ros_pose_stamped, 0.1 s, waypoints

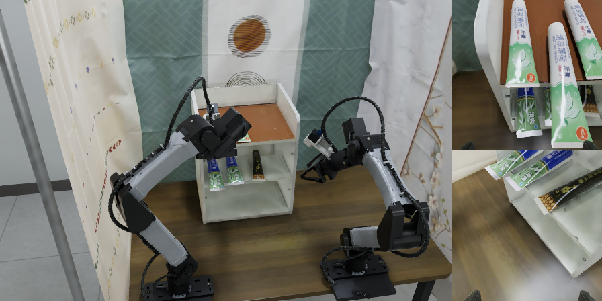R 173 -150 272, 42 71 -56, 83 -56 -8, 70. L 194 131 380, 85 -7 -52, -6 -100 4, 73. Camera -862 248 1061, 83 -12 -55, -15 -99 -1
right_pose: {position: {x: 0.1726, y: -0.1500, z: 0.2720}, orientation: {x: -0.789, y: -0.398, z: -0.396, w: 0.251}}
right_gripper: {position: 0.0701}
left_pose: {position: {x: 0.1937, y: 0.1309, z: 0.3798}, orientation: {x: 0.872, y: -0.017, z: 0.489, w: 0.031}}
left_gripper: {position: 0.0730}

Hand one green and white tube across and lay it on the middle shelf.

right_pose: {position: {x: 0.1549, y: -0.1315, z: 0.2707}, orientation: {x: -0.735, y: -0.449, z: -0.417, w: 0.291}}
right_gripper: {position: 0.0704}
left_pose: {position: {x: 0.1883, y: 0.1193, z: 0.3774}, orientation: {x: 0.855, y: -0.005, z: 0.518, w: 0.010}}
left_gripper: {position: 0.0722}
